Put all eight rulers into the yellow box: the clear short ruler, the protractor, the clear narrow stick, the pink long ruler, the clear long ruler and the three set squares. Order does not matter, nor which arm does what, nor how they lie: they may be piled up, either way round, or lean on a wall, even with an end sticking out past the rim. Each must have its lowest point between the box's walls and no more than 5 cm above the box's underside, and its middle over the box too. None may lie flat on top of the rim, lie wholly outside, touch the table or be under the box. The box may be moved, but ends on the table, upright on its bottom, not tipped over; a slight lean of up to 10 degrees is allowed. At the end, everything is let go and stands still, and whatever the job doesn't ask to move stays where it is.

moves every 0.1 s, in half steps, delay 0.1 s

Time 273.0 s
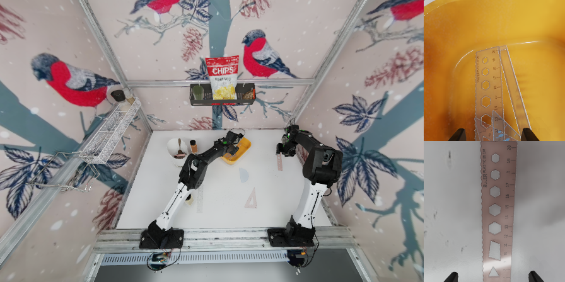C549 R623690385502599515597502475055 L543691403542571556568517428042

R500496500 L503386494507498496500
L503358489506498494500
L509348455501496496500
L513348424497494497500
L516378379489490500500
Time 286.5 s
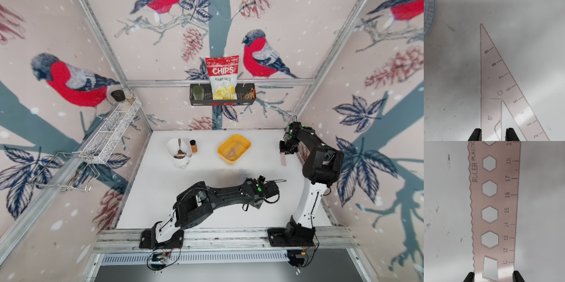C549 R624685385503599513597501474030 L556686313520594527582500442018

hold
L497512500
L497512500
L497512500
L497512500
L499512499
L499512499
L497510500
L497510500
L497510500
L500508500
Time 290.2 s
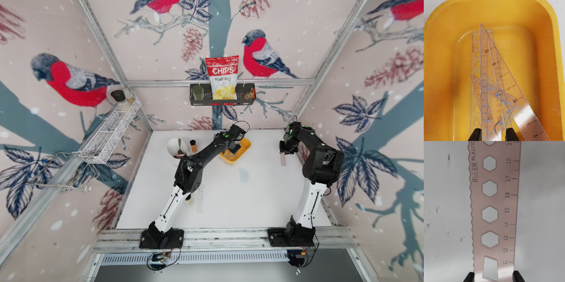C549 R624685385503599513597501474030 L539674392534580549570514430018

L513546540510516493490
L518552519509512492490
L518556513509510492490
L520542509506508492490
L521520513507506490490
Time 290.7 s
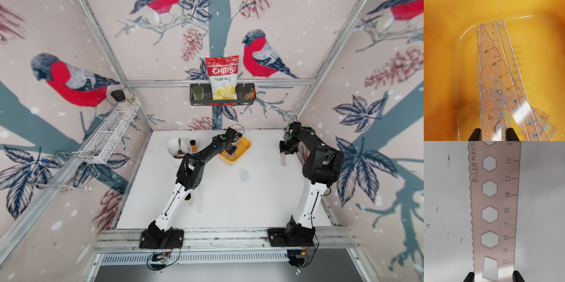C549 R624685385503599513597501474030 L537689397535580548565516426018

L521500513509506489514
L517492509507506490511
L514490506504506493508
L514486506504506493500
L513486504504504493500
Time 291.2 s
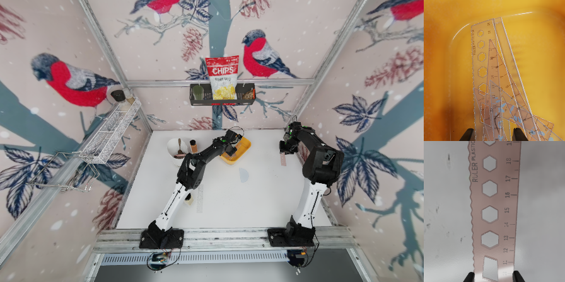C549 R624685385503599513597501474030 L538691398537579549565516426028

L513486504504504493500
L510488504503504494500
L507492502
R483490503501502501490 L504484501
R469478505503504503490 L501474501
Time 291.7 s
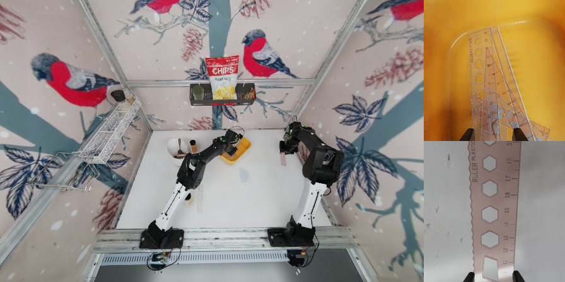C549 R624685385503599513597501474030 L540690399540577549564515425028

R428452511507510507490 L494446497
R387424518511514512490 L487420493500498500500
R350412526515518516490 L461392471493494501526
R333408528521522519490 L437362455490492501526
R333422525521528522490 L404354429487486501515
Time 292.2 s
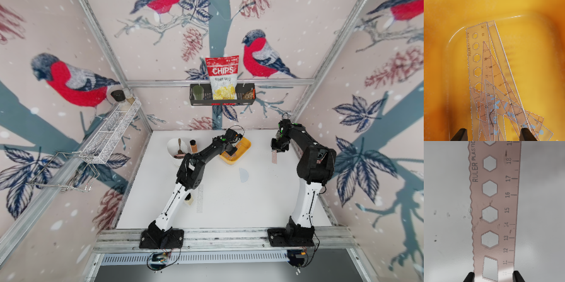C549 R606681388499599514595505471030 L538686396538580546563514424046

R337438524521532522490 L379370411482482501500
R341450528522534523490 L365420394474480505500
R341454534524534524490 L365460391470480507500
R339456541524534524490 L366488387467480509500
R336462546524534527490 L368492386470480509500
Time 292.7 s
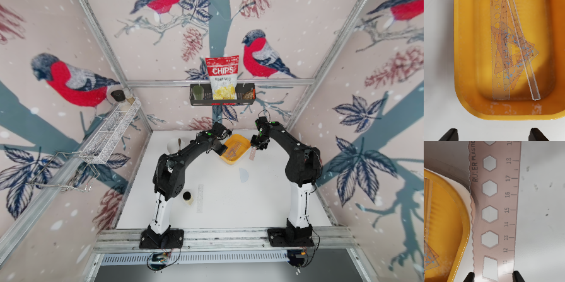C549 R572676390491597522590518460030 L515669380532586540570507429054

R351486544518532524490 L369484387472478508500
R366514534512530521490 L371476389474478508500
R409544527507526516490 L371474389474478508500
R444558526508522511490 L371482386474478511500
R478566524508518506490 L369488379473478512500
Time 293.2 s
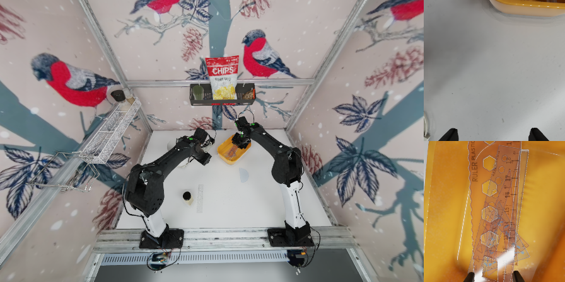C549 R542678395481593532581533451030 L487668358521594528579500439054

R497576520507514502490 L369490376471480514500
R502564520507510499490 L368490375471480514500
R502548520508506500490 L368492375470482515500
R502524520508506500514 L369494370470484515500
R503508517508504500513 L371496369469486516500
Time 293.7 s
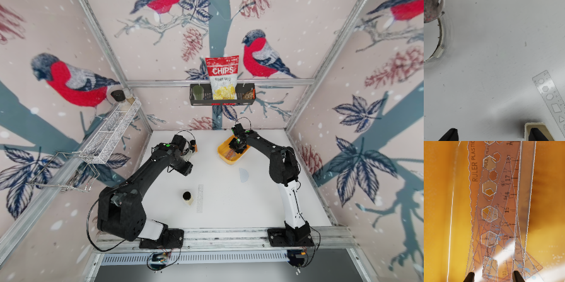C549 R542690395481593532578534448030 L463667341513597518587497452054

R504502516507504499512 L379508372470488518500
R505504511506504497500 L388518378471490519500
R507496507 L416524398474494516500
R507486507 L438522421480498514500
R507456504 L467510448487502510500
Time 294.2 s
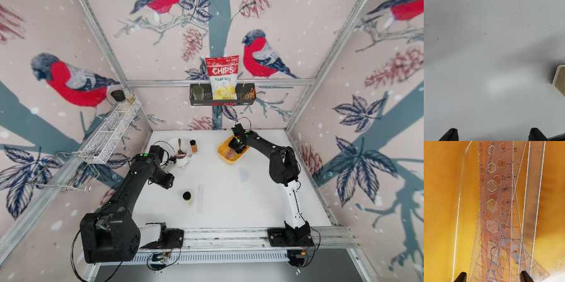C549 R541689396480592535578536448042 L442671323505600506593498462054

R504426504 L482502464490504507500
R507398499501500496537 L491494473494504506500
R512386489502498493537 L492494474493502504500
R525408445496486484520 L492494474493500504500
R538428407493474476500 L492494474493498504500
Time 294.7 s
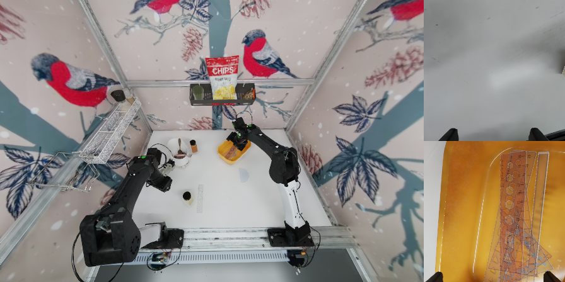C549 R542676397481592536578536449079 L439672321503600504592499461054

R549446367491456467500 L495494477493498504500
R551452345494444465500 L498496480494500503500
R550474341494434465500 L499500487
R550500344494432465500 L500502494
R543532366495436469500
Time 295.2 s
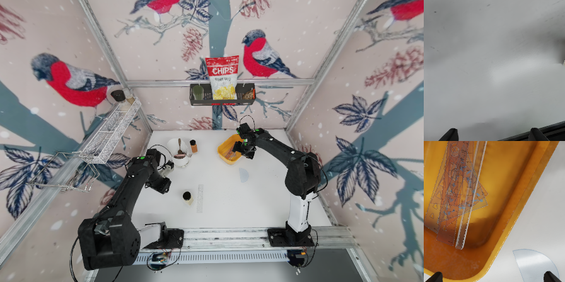C549 R551674367491598520595514473079 L439672318501600501592499461054

R536554390496442473500
R521558438503458483500
R510554473509472492500
R500532503513484499500
R494514514514490500500
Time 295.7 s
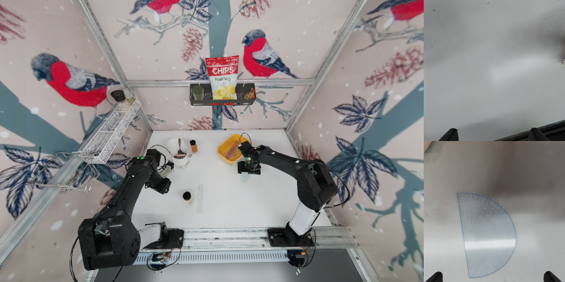C549 R557688350499599510600501495079 L439672318501600501592499461054

R493496518513492502500
R496494513511494500500
R499494504507494499500
R501494499503496497500
R501492499
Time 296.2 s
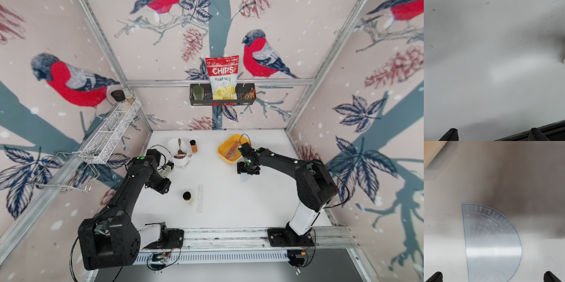C549 R556690352497599515600503498079 L439672318501600501592499461054

R501492499
R501492499
R500492497
R500492497
R501492499
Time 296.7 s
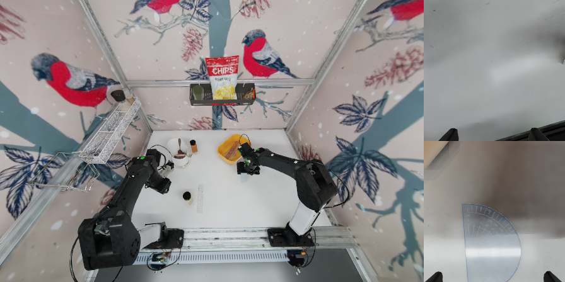C549 R556690352498599516600502499079 L439672318501600501592499461054

R501492499
R501494499
R500494500
hold
hold
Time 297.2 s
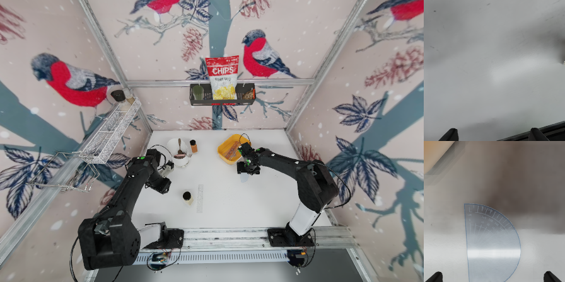C549 R556689352498599517600502500079 L439672318501600501592499461054

hold
R499524501500498500500
R500546503499496499500
R500560500496496499500
R499566504494498497500
R499560504494498497500
R499554504
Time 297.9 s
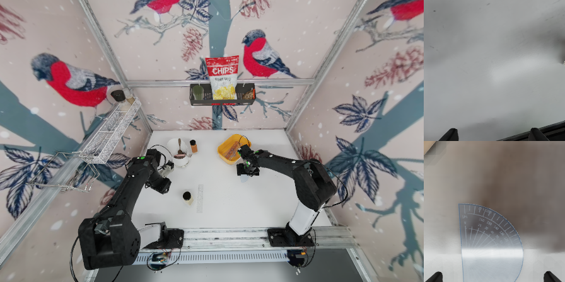C549 R556695352499599515600501501079 L439672318501600501592499461054

R501544501
R501542501
R503544494
R507546490
R506536492
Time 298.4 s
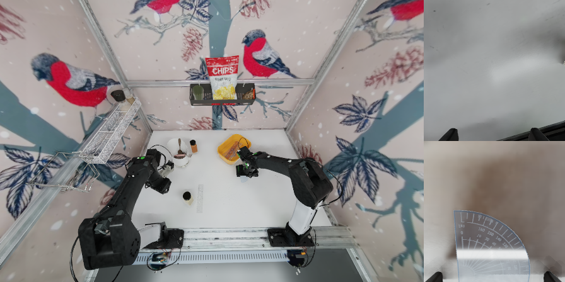C549 R556698352499599516600501502079 L439672318501600501592499461054

R504524496
R504524496494500497469
R504522496494500497469
R504522496494500497483
R504522496494500497493
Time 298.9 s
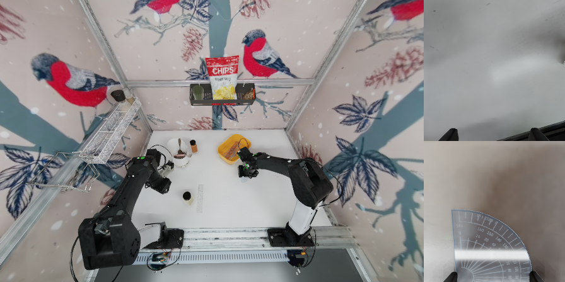C549 R556698352498599516600501502056 L439672318501600501592499461054

R504522496494500497493
R503522497494500497493
R501508499
R501494501
R501474501496500499460
R500456500
R499436501
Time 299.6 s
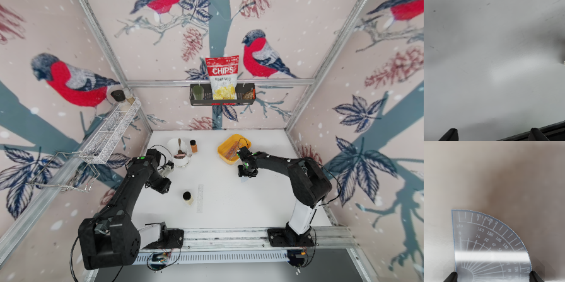C549 R556697352500599514600500502056 L439672318501600501592499461054

R499420504
R499420504
R499424504
R499442504
R499458501
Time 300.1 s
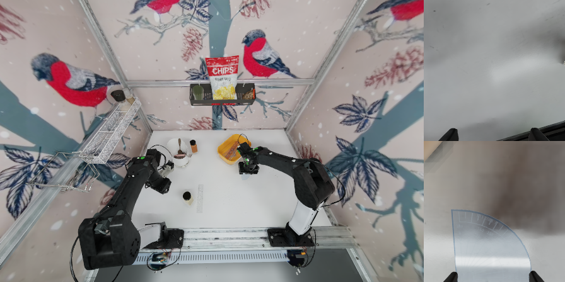C549 R556690352501599512600499502056 L439672318501600501592499461054

R497466503
R497466506504502504490
R494466508507502504490
R494466511508502506490
R494470511508502506490
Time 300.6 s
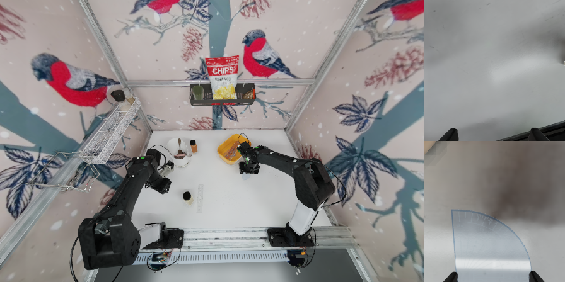C549 R556688351501599511600498502056 L439672318501600501592499461054

R496478507504502504490
R496490504
hold
R500506497
R500506497
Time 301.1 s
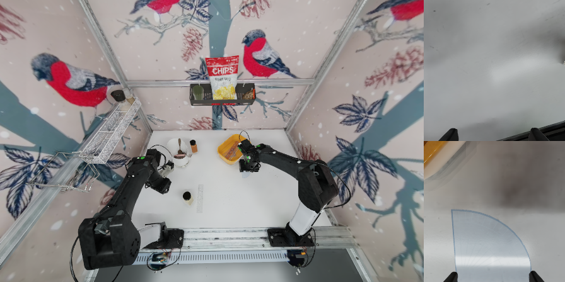C549 R556684353500599514600500502056 L439672318501600501592499461054

R500506497
R499506499
R499504499
R499504499
R499504499
R500504497
R501504499
R501496499
R501486499
R494460511501504501490
R487436524504510504490
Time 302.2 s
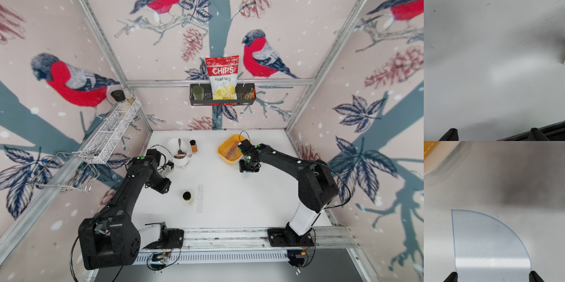C549 R556684352499599513600500501056 L439672318501600501592499461054

R471430556507526510490
R460440577505540514490
R447474598501554521490
R440504608498562524490
R441528615497570528490
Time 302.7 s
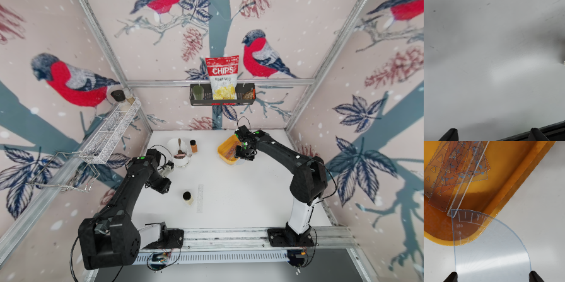C549 R545670370492597522597513479056 L439672318501600501592499461054

R438536621497572531490
R446554608498568530490
R453568595497560528490
R469580560495544521490
R478582543498532516490
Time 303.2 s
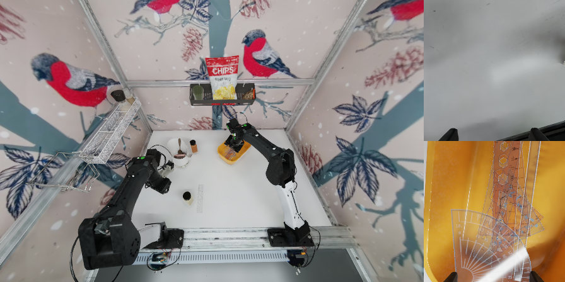C549 R535678390485595526580527447056 L439672318501600501592499461054

R491562525500518508490
R494548520503510506490
R498538513501506501514
R500536508500504500514
R501530507500502500513
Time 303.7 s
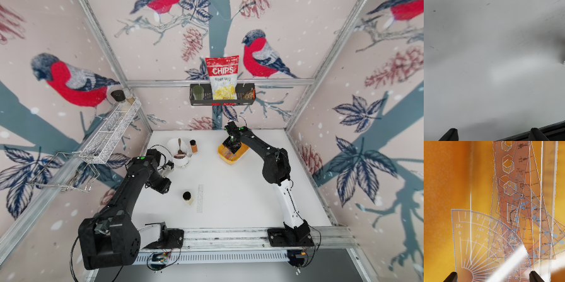C549 R533685393482594528572532439068 L439672318501600501592499461054

R503530506
R506530503
R504528501
R504526501
R503518503
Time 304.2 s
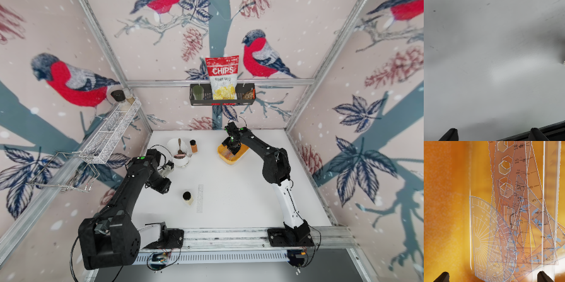C549 R533687393482594528572532439068 L439672318501600501592499461054

R501500501
R501482501503500500500
R501446501
R501414501507500502500
R495386491510498502480
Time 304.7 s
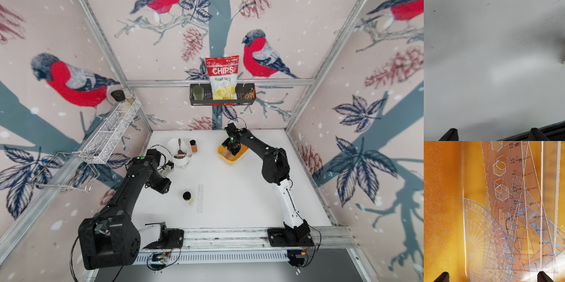C549 R533686394483594528572532438068 L439672318501600501592499461054

R490376479508496500480
R477392436507488493489
R459396406512482489500
R437414366514474486500
R425426353519470485500
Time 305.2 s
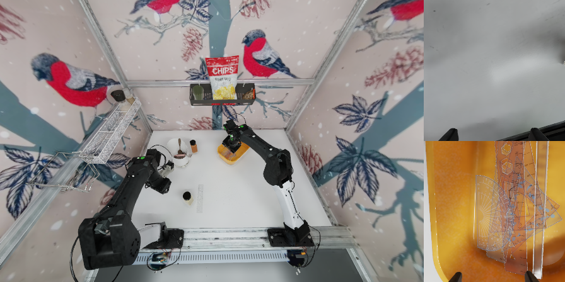C549 R528676382485595526578528444049 L439672318501600501592499461054

R425438359523470483500
R429444369526474484500
R434450374527476485500
R439450373527478485500
R439450373527478485500
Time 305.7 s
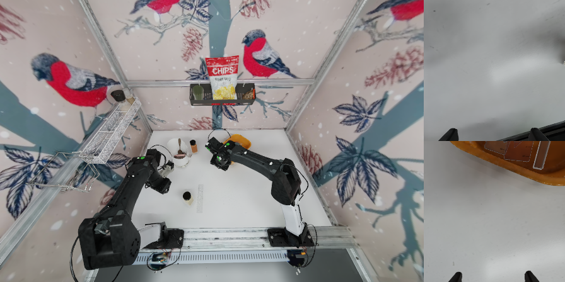C549 R511675350491595529592519467049 L439672318501600501592499461054

R439448373526478486500
R443450369524478485500
R452454366522480482500
R454456366522480479500
R450458370522480479500
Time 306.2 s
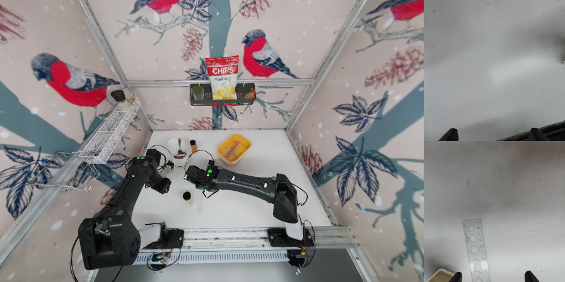C549 R496672323491593536598514487049 L439672318501600501592499461054

R457472386520484478500
R472484402517486475500
R497486442516494479500
R510482473513498485500
R521492496512502489500
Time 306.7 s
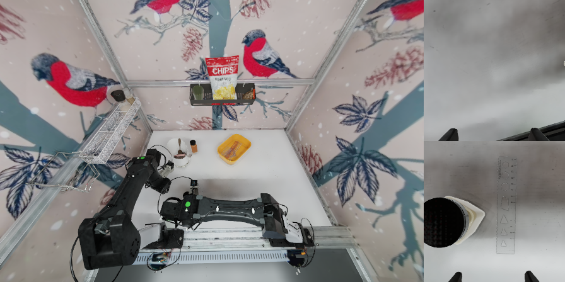C549 R483671299493591541600506503049 L439672318501600501592499461054

R518504510510502493500
R515536510509502495500
R514562509509502495500
R507568507510502499500
R497564511510502504500
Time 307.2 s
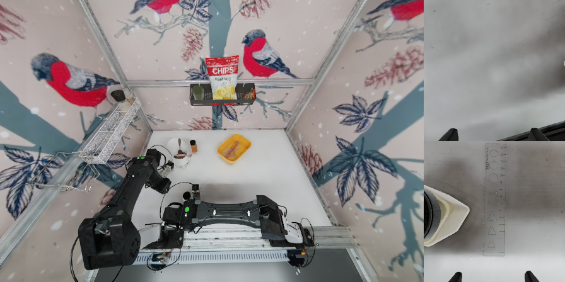C549 R486681298499591542600500502049 L439672318501600501592499461054

R491548511508500506500
R491532511510500504500
R493510510508500503500
R497496511508500503500
R503490511508500500500
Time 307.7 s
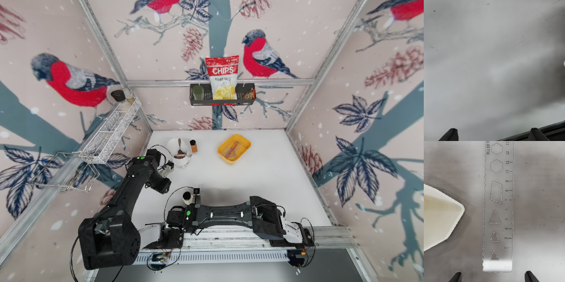C549 R485689298497591542600503502049 L439672318501600501592499461054

R507490510509500497500
R508488509509500497500
R510488510507500496500
R508488509507500496500
R508490506504500496500
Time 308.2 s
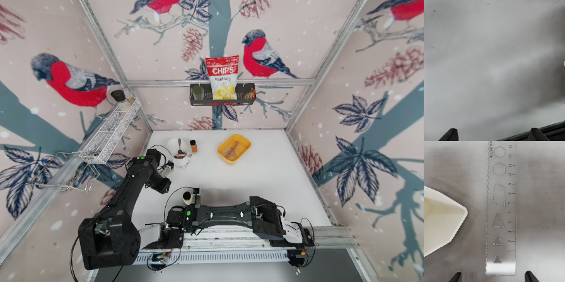C549 R485689299496590544600504502049 L439672318501600501592499461054

R508492503
R504492501
R501492499
R499494499
R496494499
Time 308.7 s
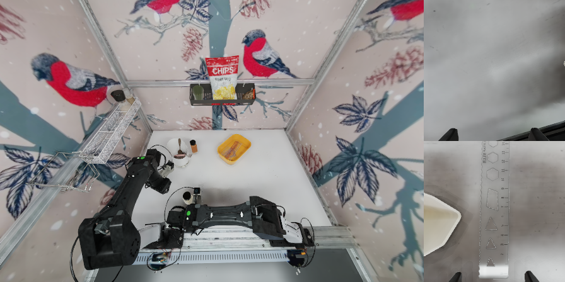C549 R486689300498589546600501502049 L439672318501600501592499461054

R494494500
R494494500
R494494500
R494494500
R496494499
R496496499
R497496500
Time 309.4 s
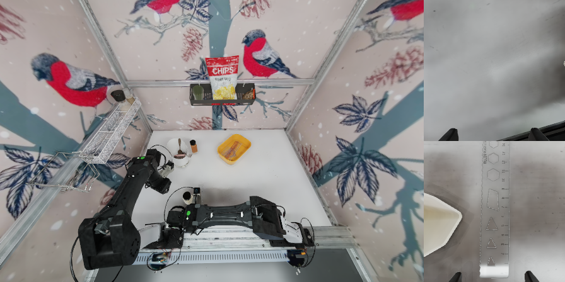C549 R486689300498589546600501502049 L439672318501600501592499461054

R499498499
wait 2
R501516507
R503532514499502499500
R504546516
R507558516
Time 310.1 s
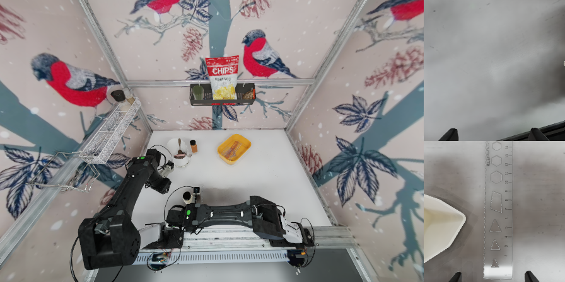C549 R485689301496589546600504501049 L439672318501600501592499461054

R508564509499500493500
R507564504497500491500
R508564500497500491500
R510562499497500491500
R513560499497500491500
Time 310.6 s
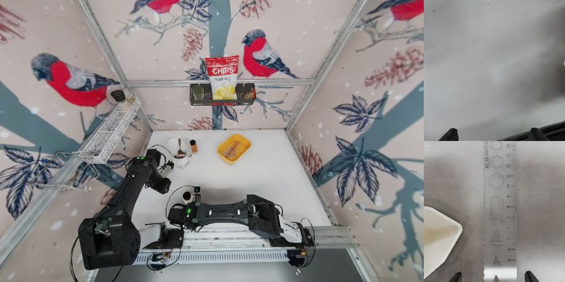C549 R485693303497589546600503500049 L439672318501600501592499461054

R513558499497500491500
R517560497497500491500
R518562496497500491500
R518550496497500491500
R514538497499500493500
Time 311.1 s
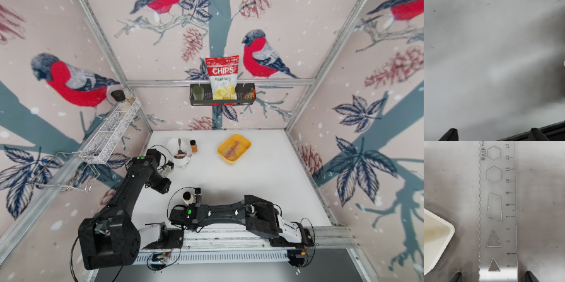C549 R486697302498589546600503500049 L439672318501600501592499461054

R511530497499500493474
R510530499499500493474
R510530499499500493486
R510530499499500493494
R510528499499500493494
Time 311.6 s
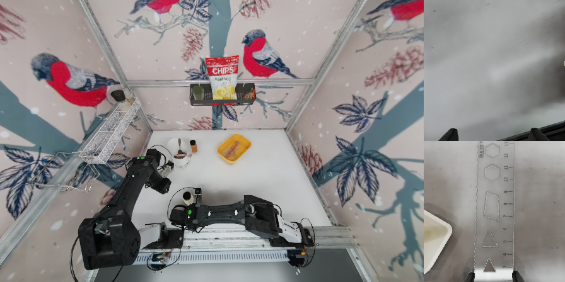C549 R486697302498589546600503500030 L439672318501600501592499461054

R510528499499500493494
R509514495499500493504
R504498490497500494500
R507480485497500494490
R512462483497500494490
R513440482
R509424478
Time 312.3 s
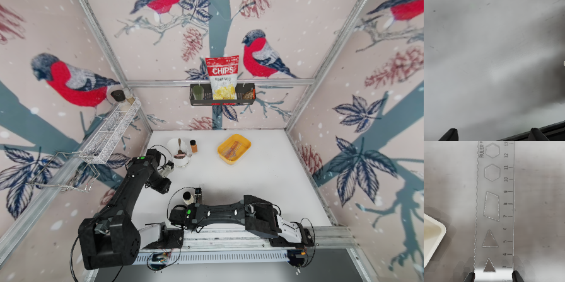C549 R488696302502589546600498500030 L439672318501600501592499461054

R503420477
R502418482498500507490
R500428486500500508480
R499438490498500510481
R496450490498500510494
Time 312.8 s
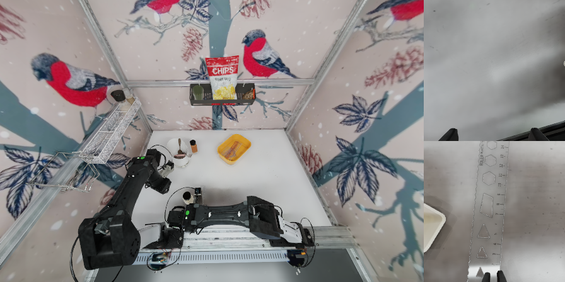C549 R489691300504589545600495500003 L439672318501600501592499461054

R500500500500500500500
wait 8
R510496507496500501540
R520492515493502501540
R536486532484502504536
R546470550474504508511
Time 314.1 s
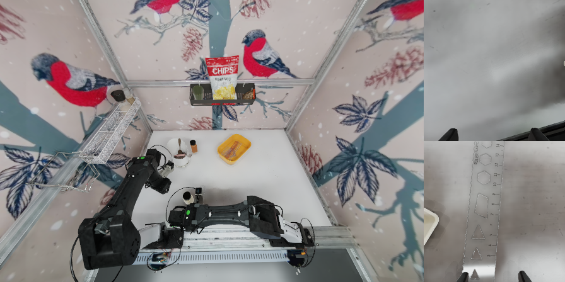C549 R491692301506590544600493500042 L439672318501600501592499461054

R536452566467506515506
R520444570461504521500
R496458562459502520500
R478470555456498518500
R455478549457496516500
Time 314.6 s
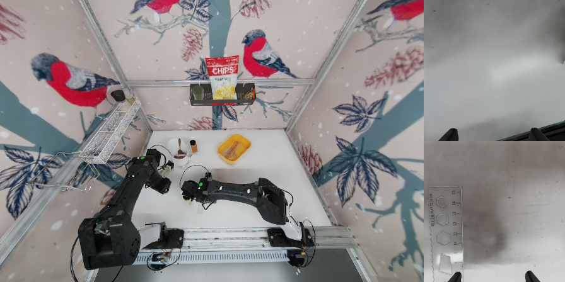C549 R498689318504597526600498492050 L439672318501600501592499461054

R450500540456496509500
R464520518462494501500
R477520500468494495500
R497508483476494495500
R500494477483494497500
